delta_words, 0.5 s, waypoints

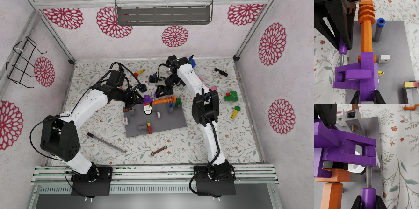R -12 790 447, -66 70 -27, -18 20 96, 14. L -91 752 388, 69 71 13, 18 0 -98, 17. Camera 905, -1 90 44, 100 2 0

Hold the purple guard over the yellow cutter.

R left 5 up 2 near 1 ccw 1 close 14 L down 1 ccw 1 close 17
